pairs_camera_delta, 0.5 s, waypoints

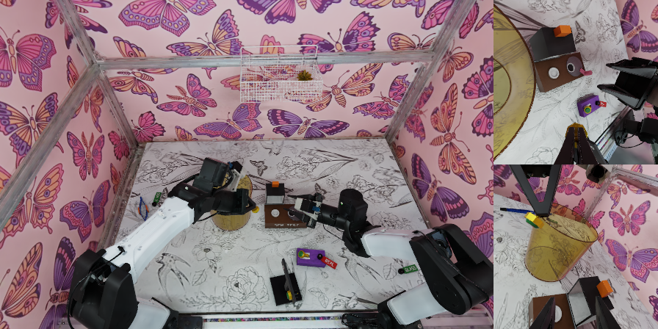R 133 120 826, -88 -23 42, 31 -94 14, 37. L 14 120 787, 70 22 68, 72 -17 -68, 3. Camera 887, -2 -64 -77

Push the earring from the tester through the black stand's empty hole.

R: position x=-55 y=-5 z=-64 rotation rx=-1.6 ry=-5.1 rz=+20.0 grip=+1 | L: position x=-37 y=-40 z=-41 rotation rx=-7.8 ry=+17.2 rz=-3.2 grip=-3
